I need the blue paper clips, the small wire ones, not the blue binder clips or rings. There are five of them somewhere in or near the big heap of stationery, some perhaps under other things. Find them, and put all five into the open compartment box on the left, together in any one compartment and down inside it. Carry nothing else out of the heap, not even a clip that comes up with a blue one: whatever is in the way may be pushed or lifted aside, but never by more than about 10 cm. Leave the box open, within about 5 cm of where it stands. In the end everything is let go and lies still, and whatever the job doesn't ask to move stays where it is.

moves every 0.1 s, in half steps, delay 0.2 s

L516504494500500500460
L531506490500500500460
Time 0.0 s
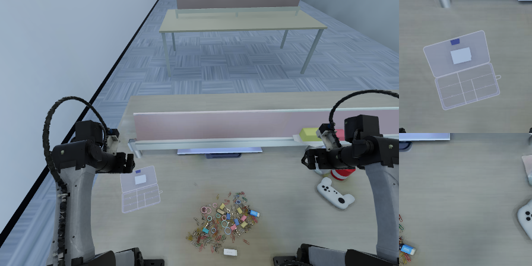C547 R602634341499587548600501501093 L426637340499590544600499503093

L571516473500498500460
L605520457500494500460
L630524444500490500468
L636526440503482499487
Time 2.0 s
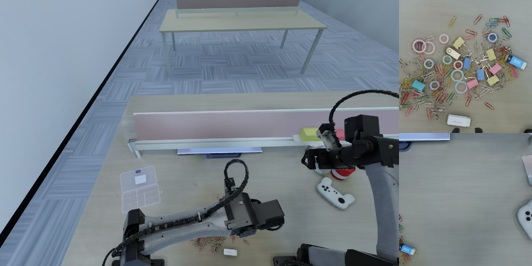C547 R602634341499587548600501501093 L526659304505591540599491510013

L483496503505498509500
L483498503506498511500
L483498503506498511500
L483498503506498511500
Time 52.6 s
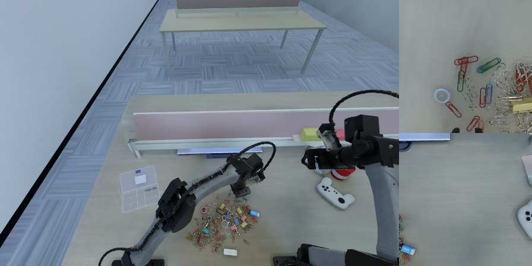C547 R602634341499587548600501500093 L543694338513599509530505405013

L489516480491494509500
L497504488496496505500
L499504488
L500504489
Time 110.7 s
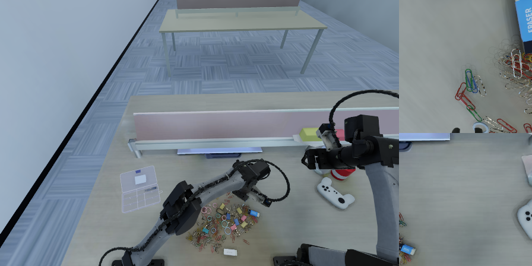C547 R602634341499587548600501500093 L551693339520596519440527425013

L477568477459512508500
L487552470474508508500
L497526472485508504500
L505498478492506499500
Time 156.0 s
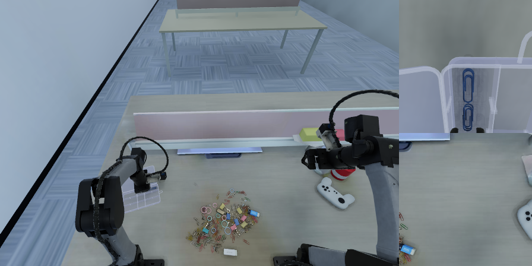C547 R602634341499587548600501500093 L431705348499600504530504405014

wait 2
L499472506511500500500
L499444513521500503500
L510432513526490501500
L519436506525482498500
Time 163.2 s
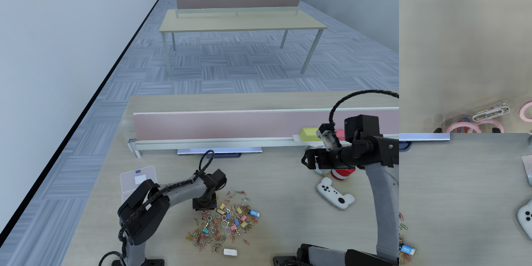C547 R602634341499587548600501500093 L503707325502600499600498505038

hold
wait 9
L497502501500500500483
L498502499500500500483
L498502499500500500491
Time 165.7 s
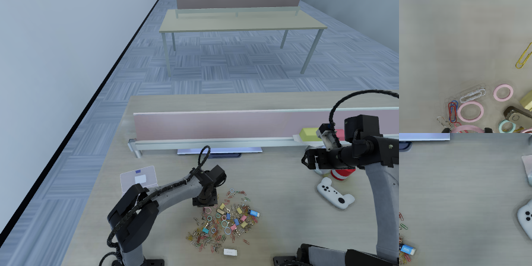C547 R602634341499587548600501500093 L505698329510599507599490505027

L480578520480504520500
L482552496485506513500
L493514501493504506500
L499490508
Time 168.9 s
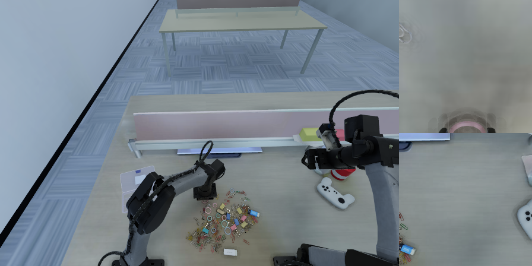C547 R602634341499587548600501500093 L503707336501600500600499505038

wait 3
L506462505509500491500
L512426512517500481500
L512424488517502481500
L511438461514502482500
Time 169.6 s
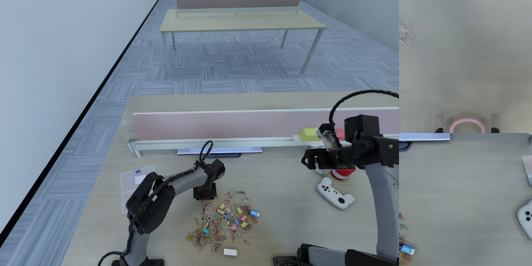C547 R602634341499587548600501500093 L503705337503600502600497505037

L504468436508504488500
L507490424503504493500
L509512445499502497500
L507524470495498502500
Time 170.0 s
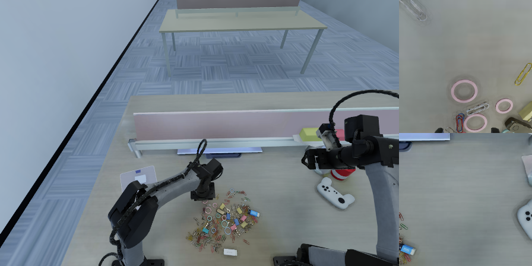C547 R602634341499587548600501500093 L502697330509599507600491502037

L507522490
L507518494
L505514494
L505510494
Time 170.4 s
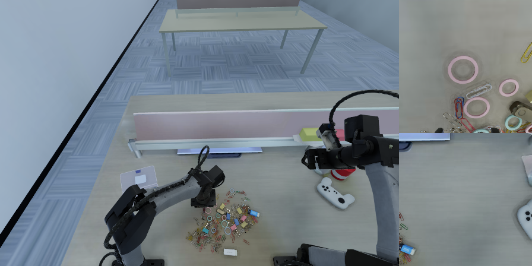C547 R602634341499587548600501500093 L503699326508599506600492501037

L507508494
L505510494
L504510495
L504510495
L505508494
L505510494
L505510494
L505508494
L505510494
L502520495497498503464
L501528494494496504464
L499532493493494506486
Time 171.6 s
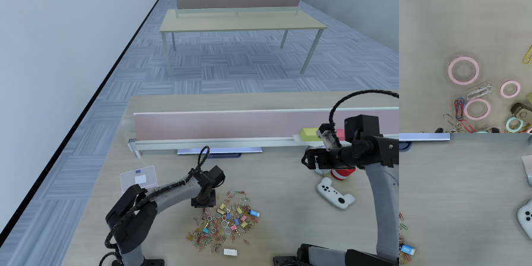C547 R602634341499587548600501500093 L503699326508599506600492502026

L500532491493494506500
L500528491493494506500
L499528493493494506500
L499528493493494506500
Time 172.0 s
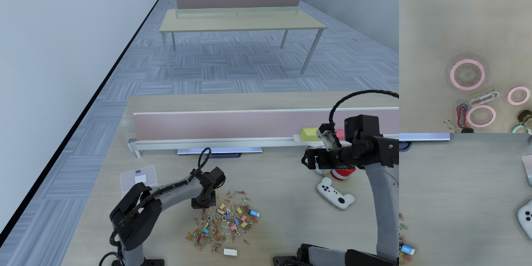C547 R602634341499587548600501500093 L503703326505600503600495503000

L501524494496496505500
L502516496
L503510497
L503508497
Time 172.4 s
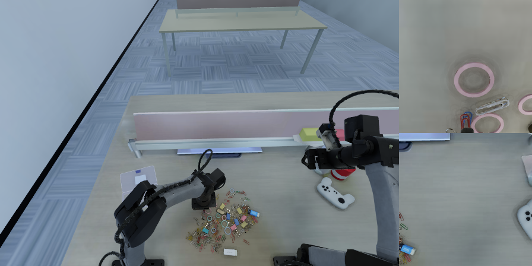C547 R602634341499587548600501500093 L502705325503600501600497504000

L503508497
L503508497
L503508497
L503504499
L501502498
hold
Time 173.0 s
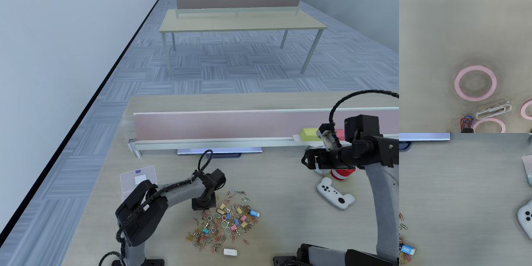C547 R602634341499587548600501500093 L502706325502600501600498506000

hold
L499506497497500501500
L498510495
L498514495497500503500
L497516492496500505500
L496514494496500505500
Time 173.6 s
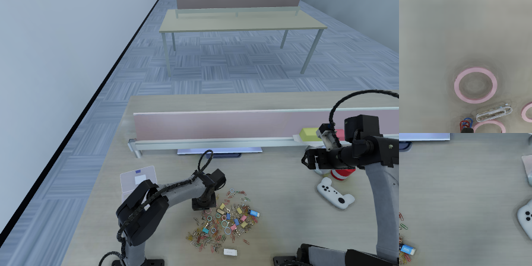C547 R602634341499587548600501500093 L502707326502600500600498506000

L498508495
L496508494
L496508494
L496508494
L498508495
L498508495
L496508494
L498508495
L498508495
L498508495
L498508495
L496508494
L496508494
L498508495
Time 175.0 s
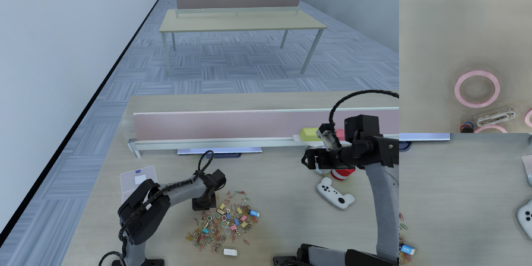C547 R602634341499587548600501500093 L502708325501600500600499507000

L487506501
L477504507
L469504510
L462504512
L451506516
L444506517
L441506513
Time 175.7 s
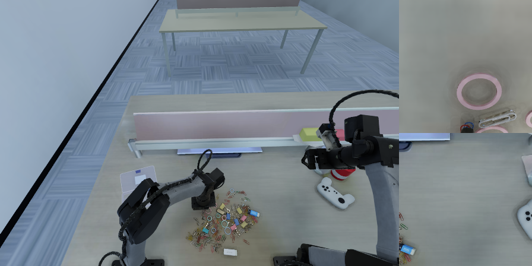C547 R602634341499587548600501500093 L501708327503600498600497507000

L441506513502502505500
L453504507502502505500
L465502504502504505500
L471502500502504505500
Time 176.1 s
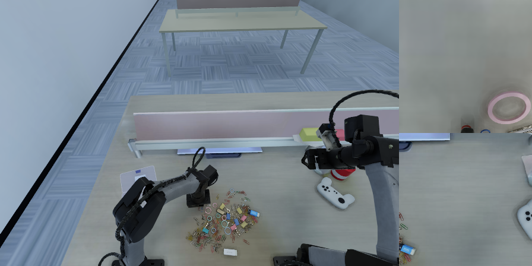C547 R602634341499587548600501500093 L495708329504600498600497508000

L474502499501502507500
L486500502501502507500
L497500503501500507500
L500480509506500501500
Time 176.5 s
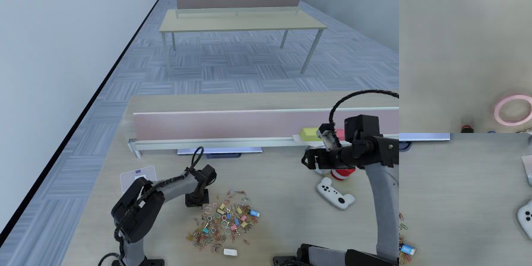C547 R602634341499587548600501500093 L495708329504600498600496506000

L504460515512500497500
L506436520520500489500
L511412525527500484500
L511406525528500482500
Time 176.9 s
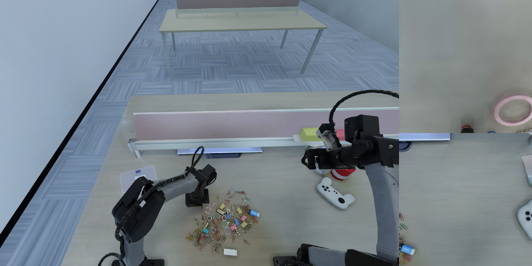C547 R602634341499587548600501500093 L495708330503600498600497507000

L509416519525500483500
L502460510512500492500
L498494504502500501500
L497502503
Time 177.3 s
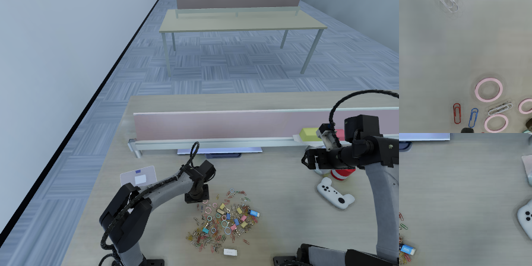C547 R602634341499587548600501500093 L497698332510599508599489506000

L497500503
L498492505
L499486506
L499486506
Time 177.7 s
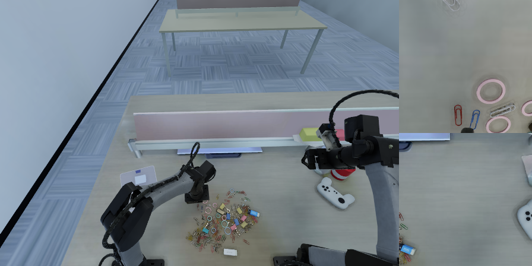C547 R602634341499587548600501500093 L497700332509599506599491506000

L499486506
L499486506
L499486506
L500486504
L502486505
L502486505
L502486505
L502486505
L512492497504508500514
L522498490502518501512
L532506482501526503509
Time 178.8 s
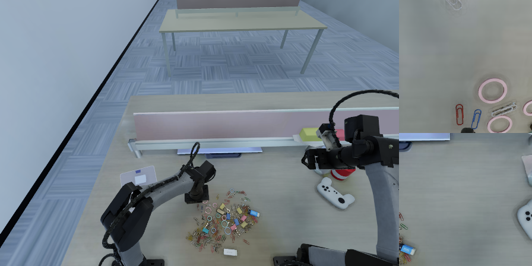C547 R602634341499587548600501500093 L496700331508599506599491506004

L537512477498530505500
L522522481497522507500
L508524488495514506500
L496524494495508506500
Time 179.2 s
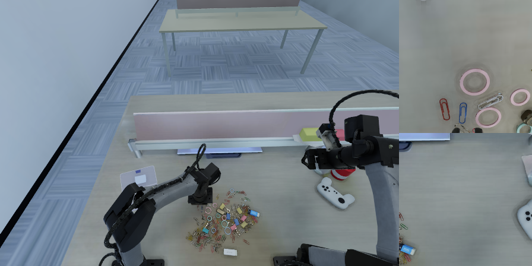C547 R602634341499587548600501500093 L502700328508600505600492494013

L495524496495504506500
L494526495494504508500
L494526495494504508500
L494524495495504506500
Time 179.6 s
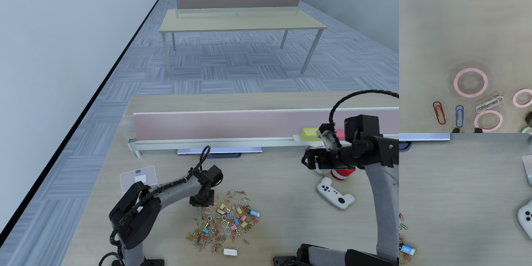C547 R602634341499587548600501500093 L501703328506600503600494493013

L495524496495504506500
L497518497496502505500
L497514497
L499508497
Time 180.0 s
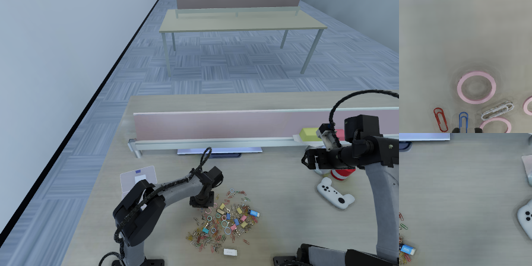C547 R602634341499587548600501500093 L501706327503600501600497493013

L498506499
L498506499
L498506499
L501506498
L501506498
L498506499
L500506500
L500504500
L500504500
L500504500
L499510497
L498514495496502505500
L498520495496502505500
L496522494495502506500
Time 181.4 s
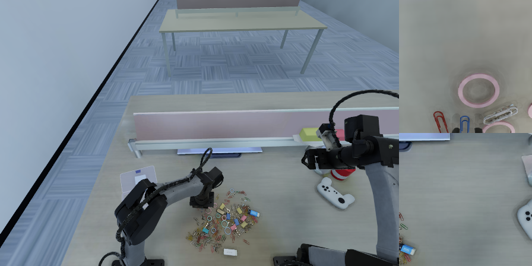C547 R602634341499587548600501500093 L500707327502600500600498493013

L498516495496502505500
L498510495
L500508496
L500508496
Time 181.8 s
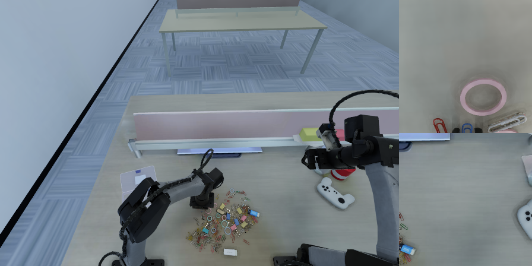C547 R602634341499587548600501500093 L500709327500600498600500493013

L499508497
L500508496
L500510496
L500508496
L500508496
L500508496
L499508497
L500508496
L500508496
L499508497
L499506497500502500488
L501502498500502500488
L499504497
L499502497
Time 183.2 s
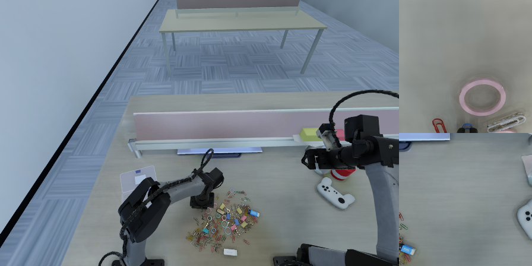C547 R602634341499587548600501500093 L500709327500600498600500492005

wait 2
L505480502507502494496
L510458507511502490496
L515434511517502481496
L518412514521502477496
L514418513521502479496
L509436509516500483496
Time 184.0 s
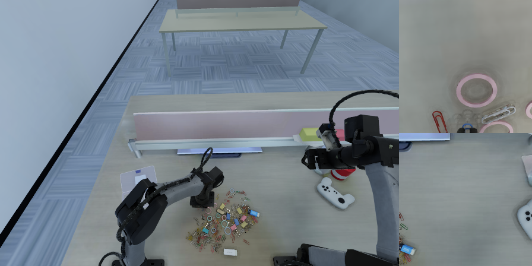C547 R602634341499587548600501500093 L502702328506600503600495492005

L504480502507500494496
L499510497499500502496
L497514497
L497512497
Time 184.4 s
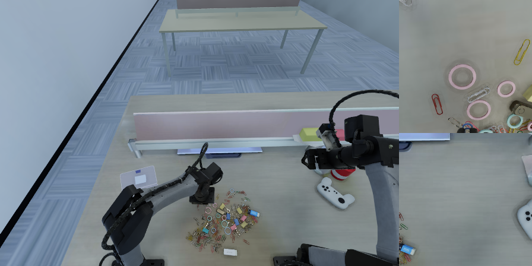C547 R602634341499587548600501500093 L503696329511599508599490491005

L499508497
L499506497
L499506497
L499506497
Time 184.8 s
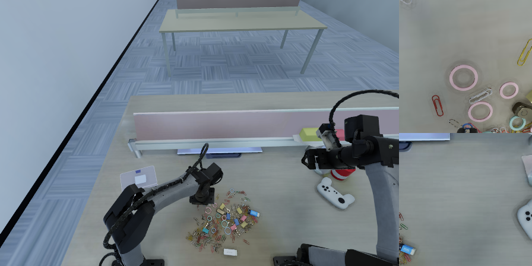C547 R602634341499587548600501500093 L502697329510599507599491491005

L499506497
L499506497
L499506497
L499504497
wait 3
L498482505506508496496
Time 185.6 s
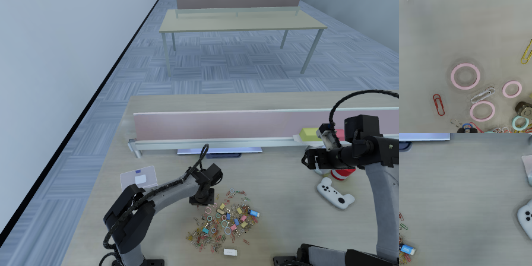C547 R602634341499587548600501500093 L502698328509599507599491491005

L493464510512516492496
L451448531522538495496
L411434552531556494496
L368444570533568504496
L349462577533578515496
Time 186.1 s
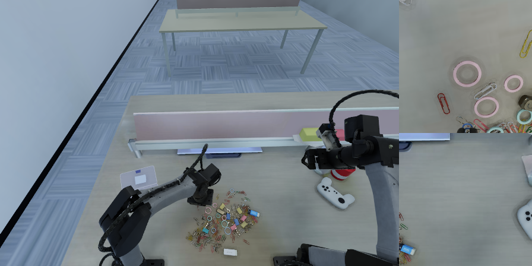C547 R602634341499587548600501500093 L499696329511599510598491480005

L349480573526588525496
L349488568524594530496
L347488568518596532496
L347486563516598533496
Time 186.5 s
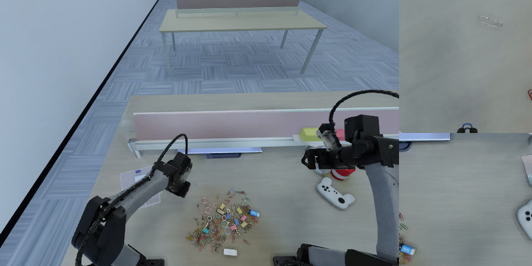C547 R602634341499587548600501500093 L470692342508598519585503448005

L362512554502598529496
L378540548488598527496
L427556531481584518496
L464554512480568511496
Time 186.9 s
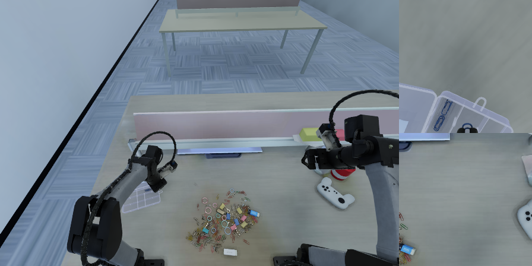C547 R602634341499587548600501500093 L447694349501598518562514422005

L491530505488546503496
L500514509492528499496
L502504510497514497496
L503500508497508497496
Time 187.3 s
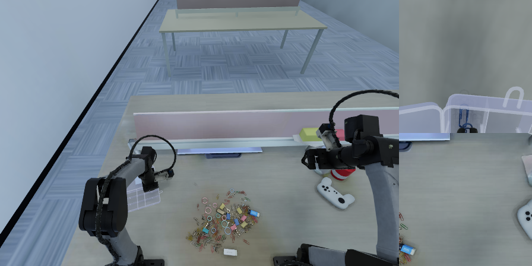C547 R602634341499587548600501500093 L440705349497600505534505406005

L504496506500504496496
L503494508
L501492507
L503492508
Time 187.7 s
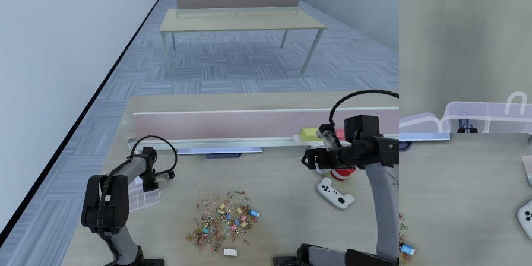C547 R602634341499587548600501500093 L440706349497600503531504405005

L503492508
L503492508
L503492508
L503492508
L504492506
L506492507
L505494504
L504496502
